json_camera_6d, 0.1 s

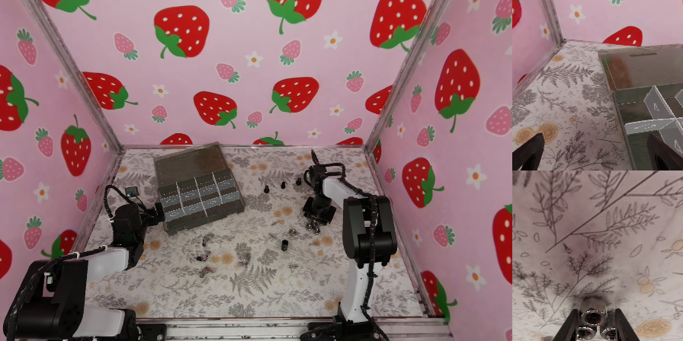R 218 187 969, 1 64 77, 88 37 -31, 36. L -389 119 917, -21 -45 87, 98 -15 15, 95. Camera 892, 0 -63 -78
{"right": {"position": [0.218, 0.187, 0.969], "rotation": [0.483, -0.674, 0.559, 0.876, 0.368, -0.313], "gripper": 0.036}, "left": {"position": [-0.389, 0.119, 0.917], "rotation": [-0.066, -0.881, -0.468, 0.976, -0.155, 0.152], "gripper": 0.095}}

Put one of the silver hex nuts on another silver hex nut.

{"right": {"position": [0.216, 0.189, 0.973], "rotation": [0.462, -0.681, 0.568, 0.887, 0.356, -0.294], "gripper": 0.036}, "left": {"position": [-0.389, 0.118, 0.917], "rotation": [-0.065, -0.881, -0.469, 0.976, -0.153, 0.153], "gripper": 0.095}}
